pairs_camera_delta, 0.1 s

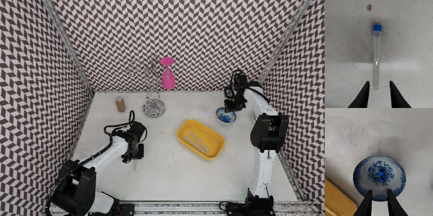R 381 16 980, -6 47 88, 98 -14 14, 27. L -136 241 861, 1 49 87, 100 -4 1, 35. Camera 878, -1 -63 -78

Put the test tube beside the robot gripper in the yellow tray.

R: position x=+0 y=+0 z=+0 grip=+1 | L: position x=-2 y=+0 z=+4 rotation rx=+0.6 ry=+0.4 rz=+1.3 grip=-1
